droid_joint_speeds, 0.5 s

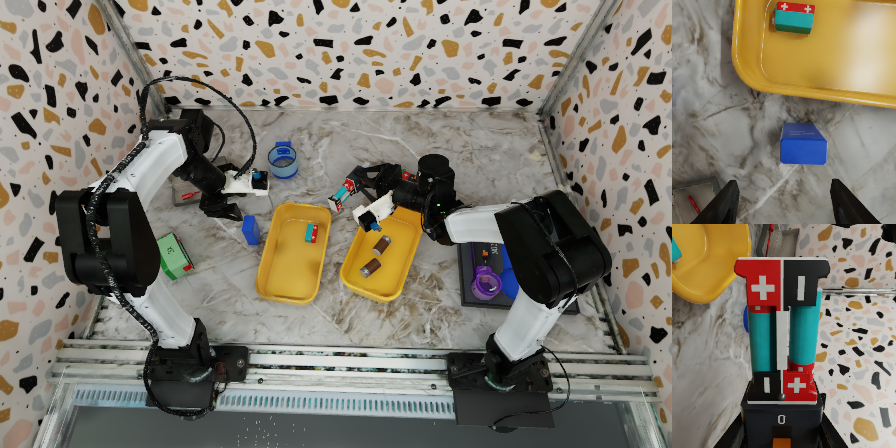R joints 25 102 44 42 -33 -98, 380 -26 146, 50 83 -24, 14 20 97, 44. L joints -1 99 78 -66 19 89, 321 246 124, 3 -34 -94, -100 -2 -3, 61. Camera -136 0 842, 50 3 -87, 3 -100 -2

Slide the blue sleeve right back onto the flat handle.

[0.00, 0.00, 0.00, 0.00, 0.00, 0.00, 0.68, 0.00, 0.00, -0.01, 0.01, 0.00, -0.01, 0.35]
